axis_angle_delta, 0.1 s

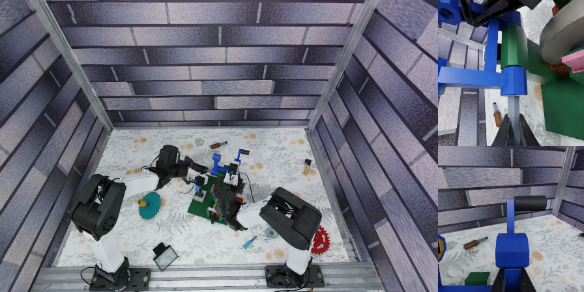R 356 -114 173, 95 -32 -4, -32 -95 -1, 14. L 385 18 127, 31 -84 -44, -57 20 -80, 12. Camera -115 -36 903, 63 -1 -78, -2 -100 0

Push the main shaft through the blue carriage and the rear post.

right position: 0.0 0.0 0.0; gripper: 0.0
left position: -0.4 -0.5 0.0; rotation: -0.63 -0.68 -0.36 1.1; gripper: 0.0
